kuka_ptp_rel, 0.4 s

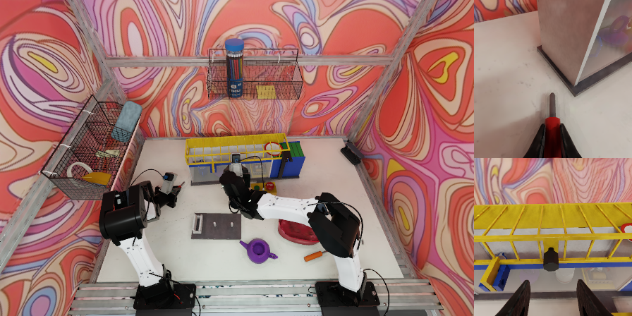R joints 56 117 80 15 50 18, 412 68 193, 97 6 -25, 6 -100 0, 45. L joints 18 111 38 36 39 26, 416 331 28, 78 -40 -49, -46 -89 1, 15. Camera -118 65 891, 64 -1 -77, -1 -100 0

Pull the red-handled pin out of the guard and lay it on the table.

R: PTP_REL {A1 0.00, A2 0.00, A3 0.00, A4 0.00, A5 0.00, A6 -0.07}
R: GRIP(45.9)
L: PTP_REL {A1 0.00, A2 2.66, A3 -0.28, A4 2.71, A5 -0.14, A6 0.07}
L: GRIP(12.1)
